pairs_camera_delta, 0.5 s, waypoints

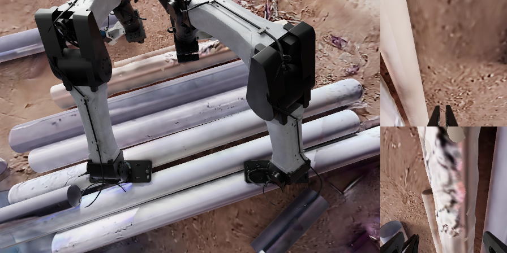R -19 -269 609, -7 -7 100, 17 98 9, 94. L -190 -334 704, 6 10 99, -29 -95 11, 9. Camera 707, -1 -17 -99

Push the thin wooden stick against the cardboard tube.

R: position x=+85 y=+6 z=-5 rotation rx=-4.5 ry=+5.1 rz=+5.0 grip=+1 | L: position x=+9 y=+3 z=+31 rotation rx=-0.8 ry=+0.3 rz=-0.6 grip=-9
